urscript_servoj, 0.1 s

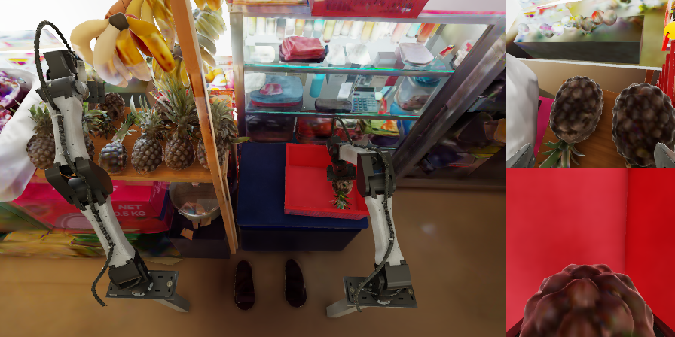R joints 7 159 116 -46 21 13, 491 -367 488, 5 -35 -94, -11 -93 34, 78. L joints 21 126 142 -55 -8 17, 536 600 937, 67 40 -62, 26 -91 -31, 92. Camera -154 16 1555, 55 2 -84, 3 -100 0
servoj([0.1241, 2.7784, 2.0256, -0.8110, 0.3602, 0.2308]) # right
rq_move(42) # right
servoj([0.3595, 2.2034, 2.4800, -0.9554, -0.1396, 0.2969]) # left
rq_move(3) # left

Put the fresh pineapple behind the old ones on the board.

servoj([0.1528, 2.5713, 1.8940, -0.7775, 0.2918, 0.3317]) # right
rq_move(153) # right
servoj([0.4261, 2.0605, 2.4547, -1.0622, -0.0482, 0.3355]) # left
rq_move(0) # left
